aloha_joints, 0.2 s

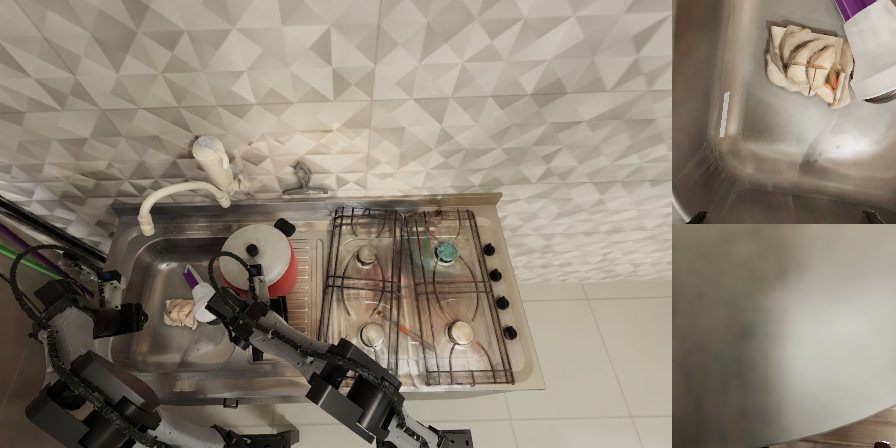R joints 56 123 91 -38 22 46, 323 162 221, 49 4 -87, 10 -99 1, 74. L joints 49 112 82 -48 9 38, 291 491 238, 25 5 -97, 17 -99 -1, 65. Camera 73 -30 1094, 48 1 -88, -2 -100 -3
[0.851, 1.961, 1.431, -0.836, 0.153, 0.664, 0.70, 0.976, 2.153, 1.582, -0.662, 0.392, 0.801, 0.79]

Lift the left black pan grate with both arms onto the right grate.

[0.789, 1.824, 1.310, -0.881, 0.165, 0.631, 0.71, 1.015, 2.060, 1.612, -0.805, 0.401, 0.844, 0.80]
